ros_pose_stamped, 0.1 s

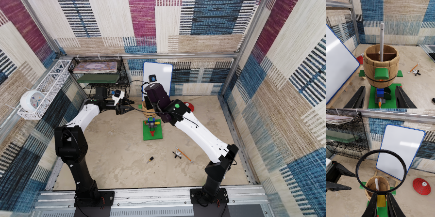R 392 -19 386, 86 25 -45, 28 -96 0, 11. L 443 114 250, 7 -99 -15, -100 -7 -1, 45. Camera -107 -65 902, 62 -1 -78, -2 -100 -1
right_pose: {position: {x: 0.3917, y: -0.0187, z: 0.3859}, orientation: {x: -0.844, y: -0.118, z: -0.518, w: 0.075}}
right_gripper: {position: 0.0114}
left_pose: {position: {x: 0.4431, y: 0.1143, z: 0.2495}, orientation: {x: 0.554, y: -0.520, z: 0.477, w: 0.442}}
left_gripper: {position: 0.0449}

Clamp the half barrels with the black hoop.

right_pose: {position: {x: 0.3938, y: -0.0029, z: 0.3525}, orientation: {x: -0.849, y: -0.111, z: -0.512, w: 0.064}}
right_gripper: {position: 0.0000}
left_pose: {position: {x: 0.4430, y: 0.1142, z: 0.2494}, orientation: {x: 0.554, y: -0.520, z: 0.477, w: 0.442}}
left_gripper: {position: 0.0458}
